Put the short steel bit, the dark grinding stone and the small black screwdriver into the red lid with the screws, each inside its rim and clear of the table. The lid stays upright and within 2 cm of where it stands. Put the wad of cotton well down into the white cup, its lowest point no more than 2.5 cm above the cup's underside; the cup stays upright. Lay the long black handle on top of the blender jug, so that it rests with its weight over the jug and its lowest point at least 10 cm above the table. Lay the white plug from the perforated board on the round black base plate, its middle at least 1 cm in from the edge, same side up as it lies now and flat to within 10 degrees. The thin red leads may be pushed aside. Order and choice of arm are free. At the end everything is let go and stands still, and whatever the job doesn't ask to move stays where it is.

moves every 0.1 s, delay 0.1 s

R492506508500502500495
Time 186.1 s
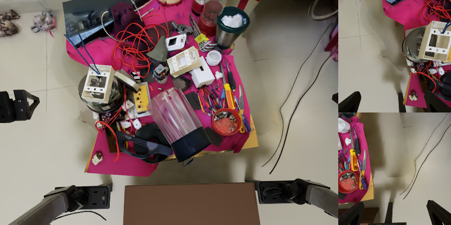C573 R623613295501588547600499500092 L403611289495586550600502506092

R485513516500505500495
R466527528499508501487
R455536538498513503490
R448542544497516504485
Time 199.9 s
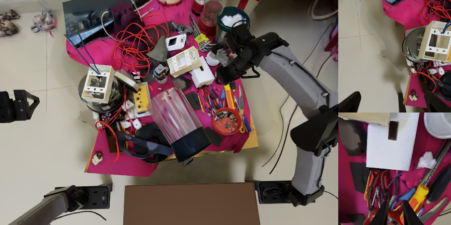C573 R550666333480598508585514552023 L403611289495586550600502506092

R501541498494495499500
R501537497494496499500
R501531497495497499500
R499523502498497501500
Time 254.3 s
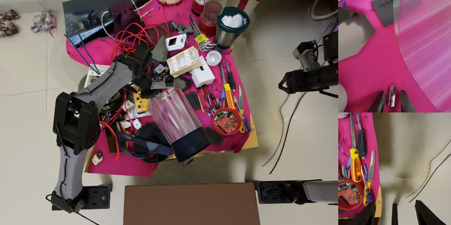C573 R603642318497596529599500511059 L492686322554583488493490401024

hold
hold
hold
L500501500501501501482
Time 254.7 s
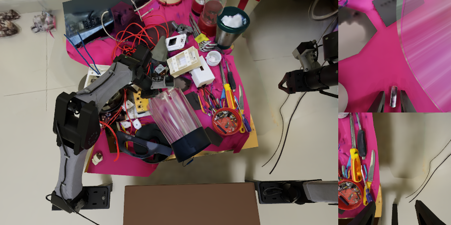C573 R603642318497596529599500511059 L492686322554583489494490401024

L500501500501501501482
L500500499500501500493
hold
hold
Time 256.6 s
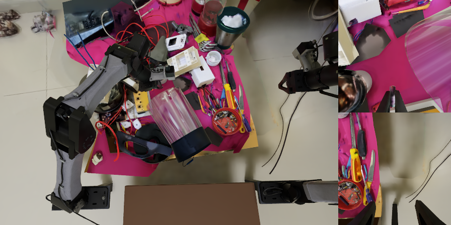C573 R603642318497596529599500511059 L491665327553585503507499400008

L544422501504469497500
L553451497499469498500
L558478489498474498500
L563493487500479497500
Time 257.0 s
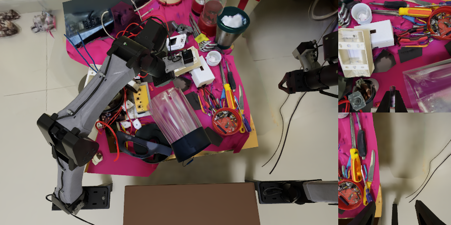C573 R603642318497596529599500511059 L510647323551584517528503404008

L562512481500483498500
L564518479502485497500
L563518479504487495500
L560522479505488494500
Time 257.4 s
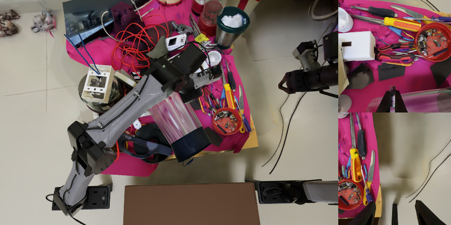C573 R603642318497596529599500511059 L528655312547587518535500406008

L557528478506489494500
L555530477506490494500
L555519481507491492500
L555508486508492490500
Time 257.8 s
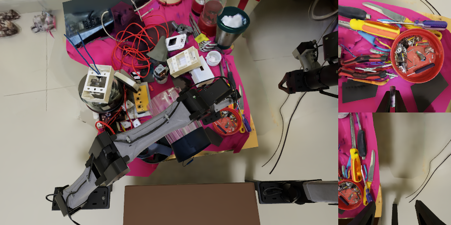C573 R603642318497596529599500511059 L547670295544588519537502407008

L544498496507492489500
L535488505507493489500
L521485512506493490500
L512488514505494493500
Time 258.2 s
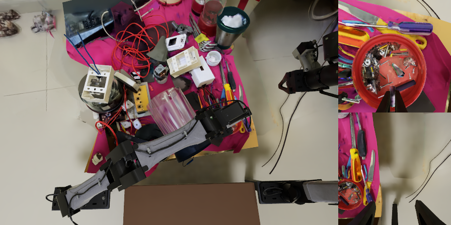C573 R603642318497596529599500511059 L556678288545587520538502407008

L508488515504494493500
L507488514504495494500
L507489514504495494500
L506489514504495494500
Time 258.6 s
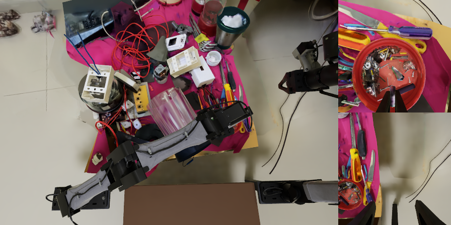C573 R603642318497596529599500511059 L556677288545587521539503408008

L506489515504495494500
L506489514504495494500
L506488511503496495500
L504490509502497496500
L502492507502498498500
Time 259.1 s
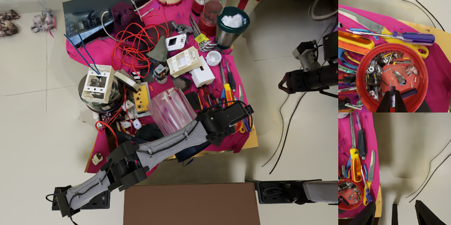C573 R603642318497596529599500511059 L558677290547585525542503409008

L501493505
L501493504
L501494503
L501494502
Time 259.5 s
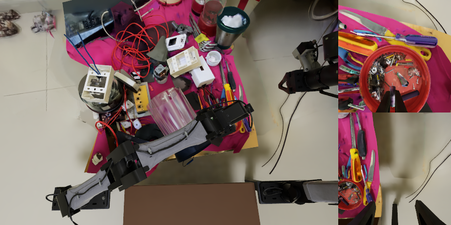C573 R603642318497596529599500511059 L558676291547584526543504410008

L501494501
L502495500
L501496499
hold
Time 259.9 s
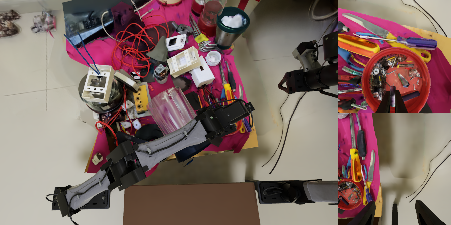C573 R603642318497596529599500511059 L558674292549583527543504410008

L498502498
L498502498
L498502498
L498502498
L499502498
L499502498
L498502498
L498502499
L500504499
L502505500499501501500
L502510500
L503515500498501502500
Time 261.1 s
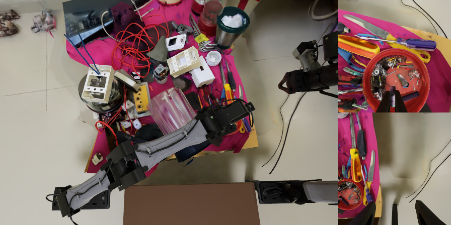C573 R603642318497596529599500511059 L558674292548583527543504410008

L503520500498501503500
L503522500498501503500
L501520500498501503500
L501516500498501502500
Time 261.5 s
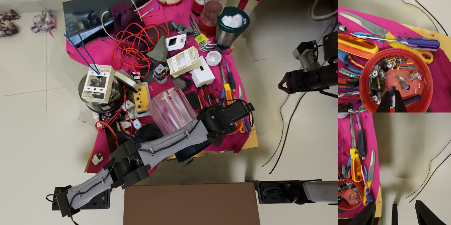C573 R603642318497596529599500511059 L559678292546585526543504410008

L500516499498501502500
L498519499498501503500
L498518499498500503500
L498518499498500503500
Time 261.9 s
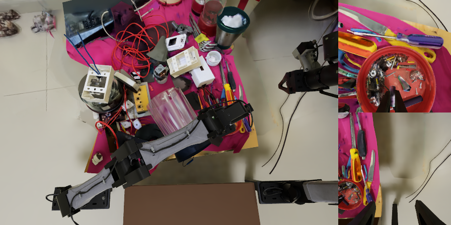C573 R603642318497596529599500511059 L559679292546585526543504410008

L498516499498501502500
L499514499
L499514499
L499513499
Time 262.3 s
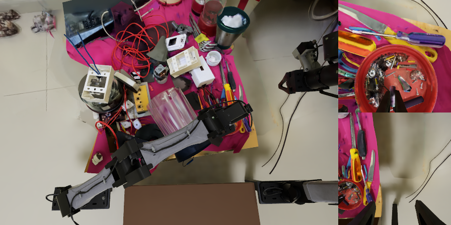C573 R603642318497596529599500511059 L558681292545585525543504410008

L499510500
L500504500
hold
hold
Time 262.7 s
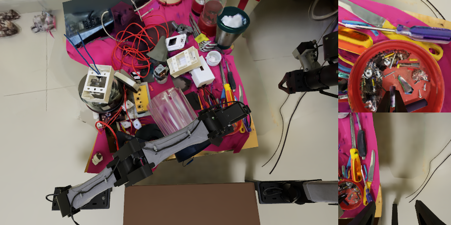C573 R603642318497596529599500511059 L558684292544586524543504410008

hold
hold
hold
hold
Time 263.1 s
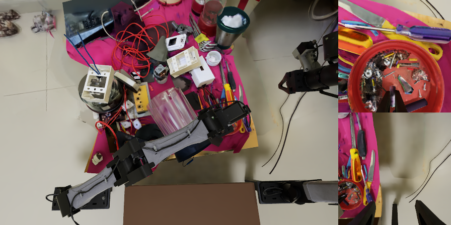C573 R603642318497596529599500511059 L558684292544586524542503409008

L500500500500500500508
L500500500500499500508
L500500500500500500505
hold
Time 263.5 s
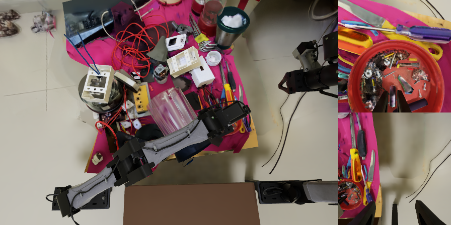C573 R603642318497596529599500511059 L558684292544586524542503409015

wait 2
L500462500503500495500
L500424500506499489500
L494414497506500489500
L491403496507501488500
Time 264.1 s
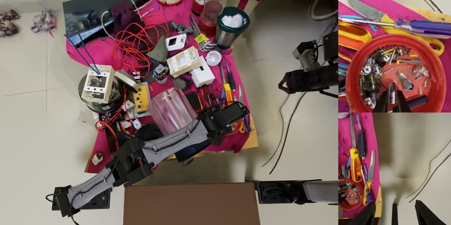C573 R603642318497596529599500511059 L556680291544586524542503409015

L472405489504506495507
L453419481500511505507
L436429476498516511510
L426433472498518515507
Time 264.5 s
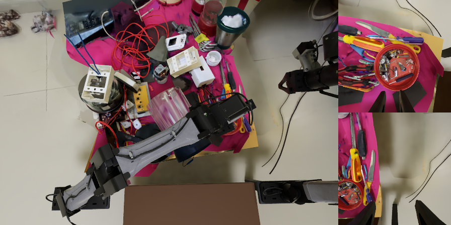C573 R603642318497596529599500511059 L548657289547585523536505407024

L421436469499520514511
L418439466500522513507
L413456466500523513510
L411471467500524513507
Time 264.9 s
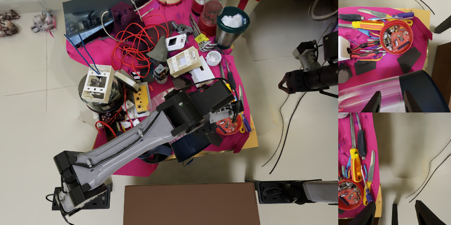C573 R603642318497596529599500511059 L529643284541590516520508402036

L410492470499524513508
L413504473500525512505
L417517475500525512505
L420523477500525512500
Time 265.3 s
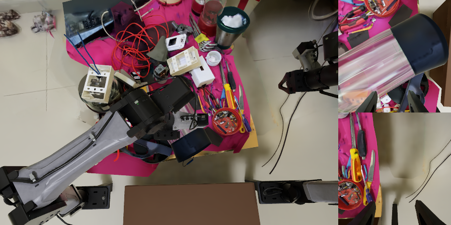C573 R603642318497596529599500511059 L497645277527596505496506400046

L431527480501524511500
L440529485502523510500
L461527491503518506500
L475524497505514503500
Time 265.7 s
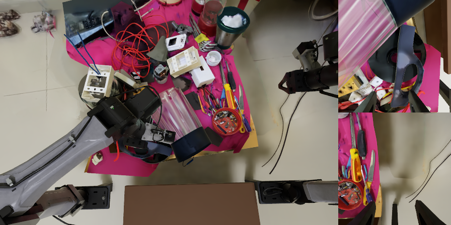C573 R603642318497596529599500511059 L476659271513599496477499403047

L487524498503509502500
L491524498501505503500
L494513499501503502500
L496505500
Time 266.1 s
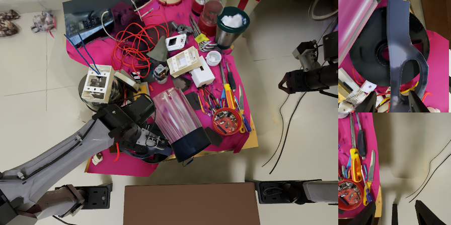C573 R603642318497596529599500511059 L473668271512599495470499405047

L495500499
L494499498
L493499497
L493499496
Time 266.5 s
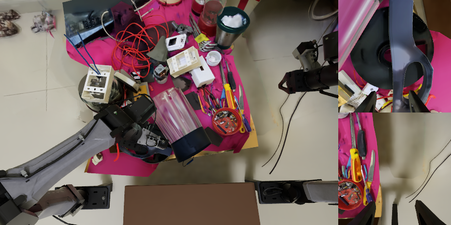C573 R603642318497596529599500511059 L474669272512599497469501405047

L493499496
L494498495
L495498495
L495498495
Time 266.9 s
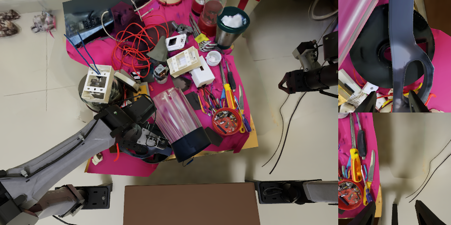C573 R603642318497596529599500511059 L473669272511599497469500405047

L497498496
L498498497
L500497499
L500497500
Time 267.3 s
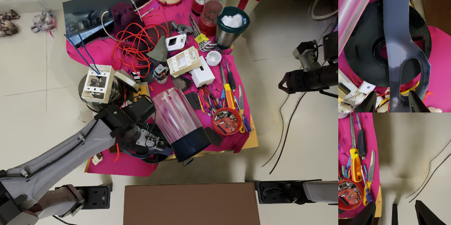C573 R603642318497596529599500511059 L472669271509599495469498405047

L501497500
L501497501
L501497501
L501498501
L501498501
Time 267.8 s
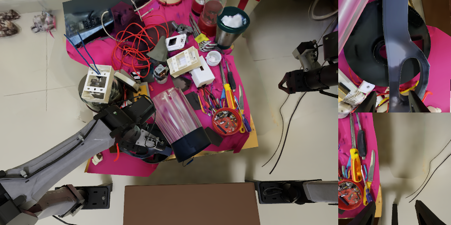C573 R603642318497596529599500511059 L472669271509599495469499405047

hold
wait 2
L502509502501500498500
L502518503502499497500
L502524502501499497500
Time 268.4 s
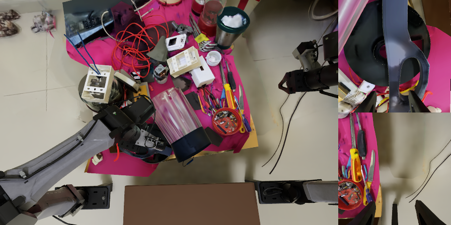C573 R603642318497596529599500511059 L471670270509599495469498405047

L504524504502499497500
L507520507502499496500
L507519507502499497500
L506517506
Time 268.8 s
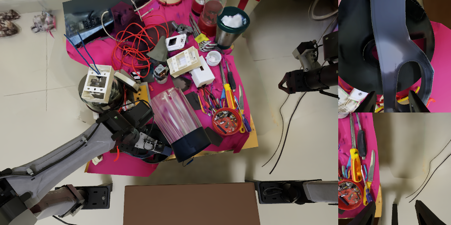C573 R603642318497596529599500511059 L470676269510599496469499405047

L505516504
L504514503
L504512503
L504510503
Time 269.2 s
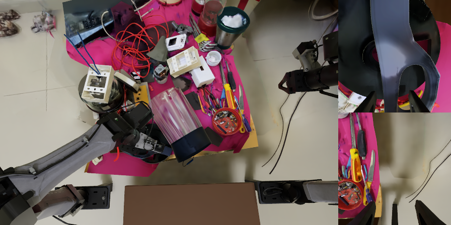C573 R603642318497596529599500511059 L471677270511599497469500405047

L504510503
L503510502
L503509502
L501507501
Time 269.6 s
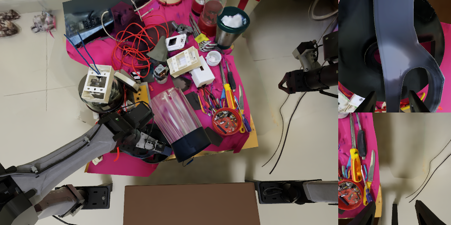C573 R603642318497596529599500511059 L471679270511599497469501405047

L501503500
L501501500
hold
hold
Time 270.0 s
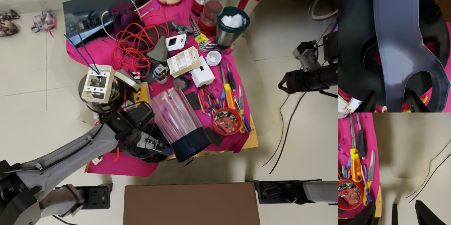C573 R603642318497596529599500511059 L471680271511599497469501405047

L500500499498500500465
L500500499499500500465
L500499499499500500481
L500499499499500500490
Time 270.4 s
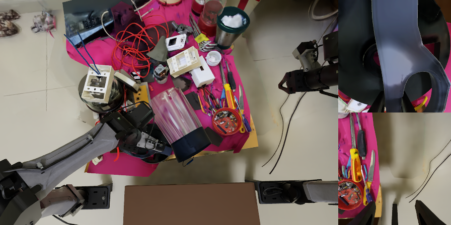C573 R603642318497596529599500511059 L471680271511599497470500405023

L500499499499500500490
L500499499499500500490
L499484499501503499490
L498469499503506497490
L495456497502515498490
L496445496503523497490
L508442500505530497490
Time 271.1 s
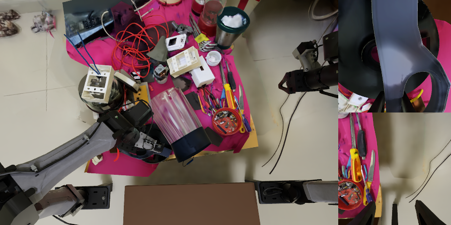C573 R603642318497596529599500511059 L471673271511599495462500408023

L516446500505533498490
L524450503506532498490
L527456503506530498490
L524467502505524500490
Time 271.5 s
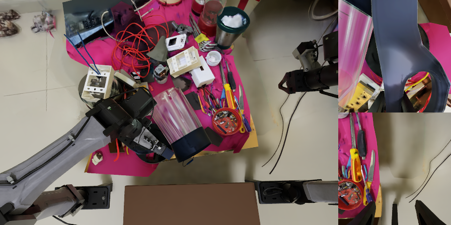C573 R603642318497596529599500511059 L478657275516599500439510422023

L520473502504519501490
L519475503503515500490
L519475504504513500490
L525473507505513499490
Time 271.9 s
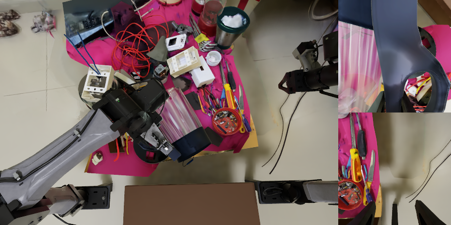C573 R603642318497596529599500511059 L486650278518598501429513431023

L531471510506514499490
L534473513506514498490
L533478513506513498490
L528484511506511499490
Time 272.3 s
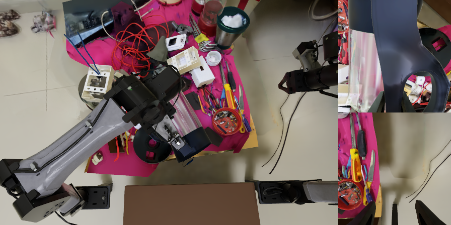C573 R603642318497596529599500511059 L497642285523597504423520440023

L526488509506511499490
L523490507506510500490
L519491506505508500490
L515495505505507500490
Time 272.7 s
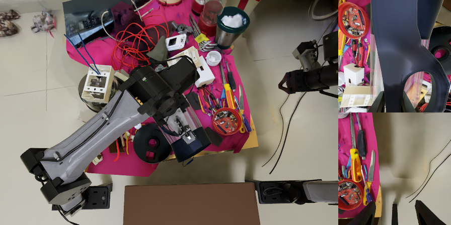C573 R603642318497596529599500511059 L505641289525597506420524445023

L512498504504506501490
L509501502503506503490
L509502501502505504490
L507505500501504505490
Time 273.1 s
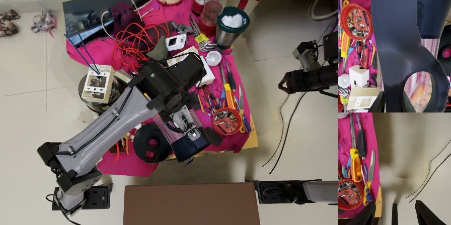C573 R603642318497596529599500511059 L509642291525597505418524448023

L505507499501503505490
L503507499501503505490
L503505498502503505490
L503502499503503504490
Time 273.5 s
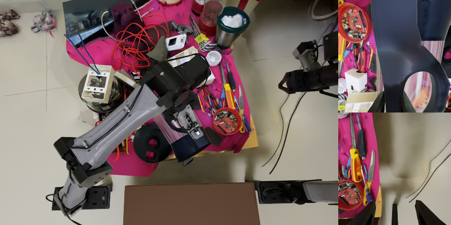C573 R603642318497596529599500511059 L510645292522598503417520448023

L503501499503503503490
L501503498503503503490
L500506498502503504490
L500505498502503503490
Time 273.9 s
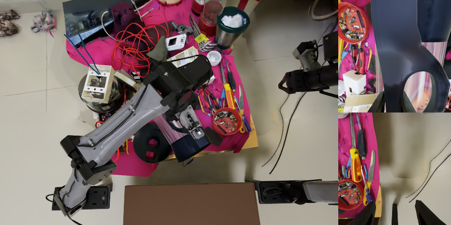C573 R603642318497596529599500511059 L511647292521598502416519448023

L500504498502503503490
L500504498502503503490
L500503499503503503490
L500503499503503503490
L501503499503503503490
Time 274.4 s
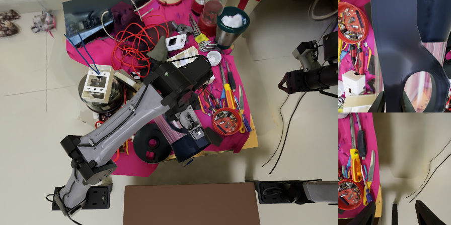C573 R603642318497596529599500511059 L511647292520598502416518448023

L501503499502502502490
L501502499
hold
hold
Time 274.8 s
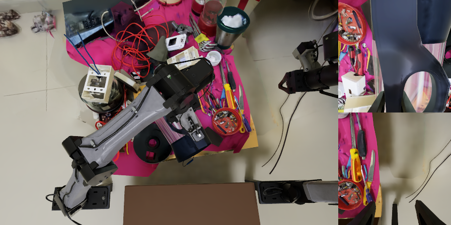C573 R603642318497596529599500511059 L511648291518598503415517450023

hold
hold
hold
L501500501500500500530
